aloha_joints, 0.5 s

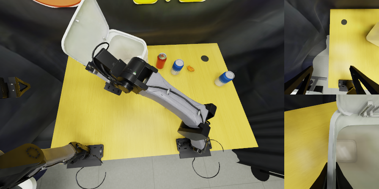R joints 57 123 141 -75 11 -12, 303 104 263, 44 35 -83, 85 -46 26, 15. L joints 40 89 111 -89 18 36, 272 474 311, 48 2 -87, 1 -100 -2, 92. Camera 58 7 717, 35 -5 -94, -7 -100 3
[0.694, 1.547, 1.946, -1.546, 0.311, 0.622, 1.00, 1.001, 2.150, 2.464, -1.301, 0.194, -0.216, 0.16]

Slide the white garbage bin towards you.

[0.694, 1.547, 1.946, -1.546, 0.311, 0.622, 1.00, 1.065, 1.793, 2.094, -1.186, 0.114, -0.045, 0.00]
